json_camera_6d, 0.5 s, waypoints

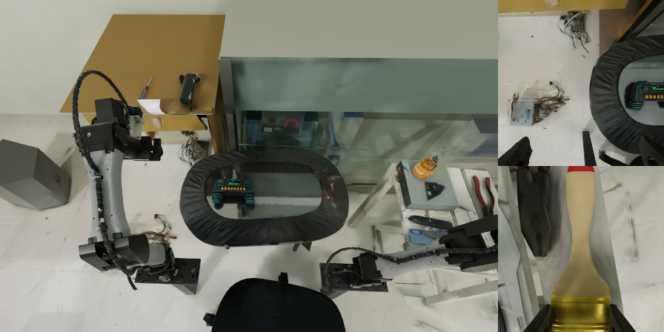R 776 229 788, 14 19 97, 96 21 -18, 47. L -311 -42 822, 3 7 100, 100 0 -3, 93. Camera 977, -2 -54 -84
{"right": {"position": [0.776, 0.229, 0.788], "rotation": [0.243, -0.957, 0.157, 0.961, 0.215, -0.176], "gripper": 0.047}, "left": {"position": [-0.311, -0.042, 0.822], "rotation": [0.006, -0.997, 0.073, 0.999, 0.003, -0.034], "gripper": 0.093}}

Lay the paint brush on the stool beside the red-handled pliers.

{"right": {"position": [0.773, 0.221, 0.789], "rotation": [0.239, -0.965, 0.107, 0.963, 0.222, -0.150], "gripper": 0.003}, "left": {"position": [-0.311, -0.042, 0.821], "rotation": [0.006, -0.997, 0.073, 0.999, 0.003, -0.034], "gripper": 0.093}}
